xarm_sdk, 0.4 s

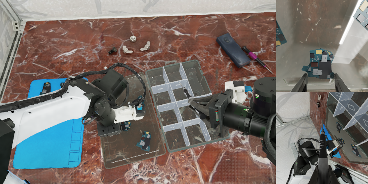R 240 -118 197, 49 76 -44, -43 -23 -87, 13. L 242 108 27, 2 -14 -99, -98 -22 1, 43. Camera 5 -9 726, 46 6 -89, 1 -100 -6
right.set_servo_cartesian([239.6, -117.7, 197.4, -116.7, 12.5, -39.0])
right.set_gripper_position(118)
left.set_servo_cartesian([242.3, 107.8, 26.6, 179.5, -8.1, -77.5])
left.set_gripper_position(395)

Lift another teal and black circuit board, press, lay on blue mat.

right.set_servo_cartesian([239.4, -117.4, 197.6, -116.7, 12.6, -38.9])
right.set_gripper_position(0)
left.set_servo_cartesian([243.2, 107.9, 28.5, 179.9, -7.9, -76.9])
left.set_gripper_position(0)
